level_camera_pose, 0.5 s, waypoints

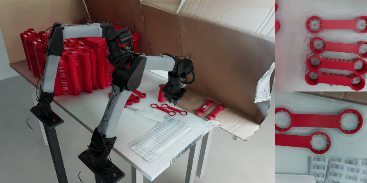R 173 690 998, 7 97 24, 83 8 -55, 25. L -92 612 1199, 20 96 20, 70 0 -72, 21. Camera 783, 0 53 85, 100 0 0
R543673499507597524583508445025 L477653550520596520570500428021

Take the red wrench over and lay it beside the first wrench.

R540663497509596525584507446026 L477653550519596520570500428021
